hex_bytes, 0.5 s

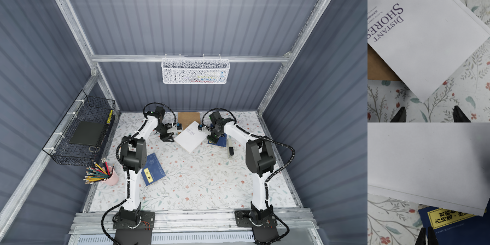R 172 847 542, -20 96 22, 49 -10 87, 0. L -74 818 538, 51 86 3, 5 0 -100, 51. Camera 913, 0 78 63, 100 0 0

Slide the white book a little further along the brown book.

7CE7D28727DB7EF81CFFF7FB8008047F3803800703
